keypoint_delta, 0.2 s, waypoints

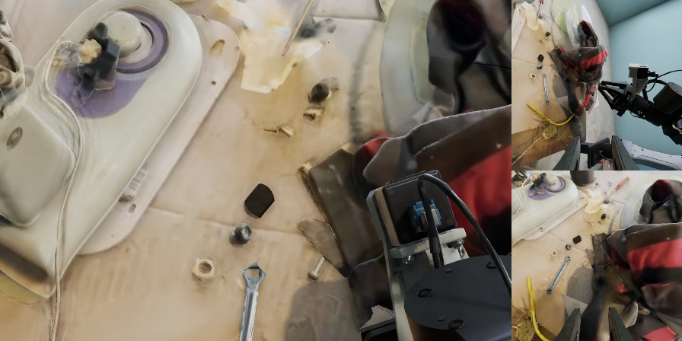R 88 664 173, -18 75 64, 95 -4 31, 28. L -147 580 145, 88 34 35, 42 -88 -21, 30. Camera 808, 0 93 37, 100 0 0

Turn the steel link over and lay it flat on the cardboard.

R503478503488488507496490510 L500500500500500500500500500
